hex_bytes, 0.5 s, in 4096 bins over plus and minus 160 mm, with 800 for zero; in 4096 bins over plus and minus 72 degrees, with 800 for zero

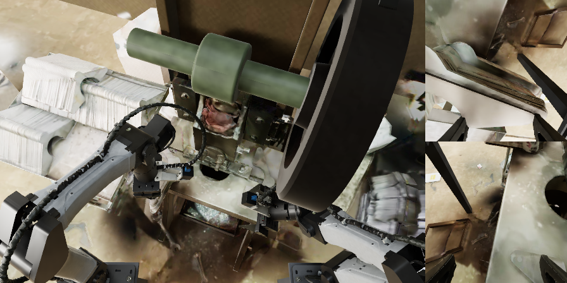R 100 861 211, -76 63 14, 16 -2 99, 88. L -157 798 265, 0 100 -4, 5 -4 -100, 66. Camera 895, 1 90 45, 100 -1 0

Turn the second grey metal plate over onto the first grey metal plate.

BAB6D680B77E9A0AF30CA7F5A484EA9E098E95C67F
